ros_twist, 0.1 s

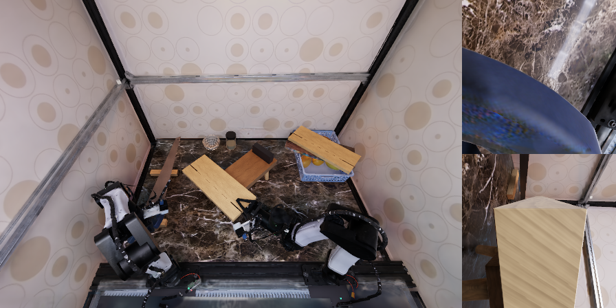R 241 40 148, 62 79 -5, 2 5 100, 19. L 160 406 106, -8 -26 -96, -89 -41 19, 28. Camera -121 74 891, 65 0 -76, -1 -100 -1

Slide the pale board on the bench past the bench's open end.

right_twist: {linear: {x: 0.000, y: 0.000, z: 0.000}, angular: {x: 0.00, y: 0.00, z: 0.00}}
right_gripper: {position: 0.000}
left_twist: {linear: {x: 0.009, y: -0.038, z: -0.009}, angular: {x: -0.11, y: 0.09, z: -0.05}}
left_gripper: {position: 0.000}
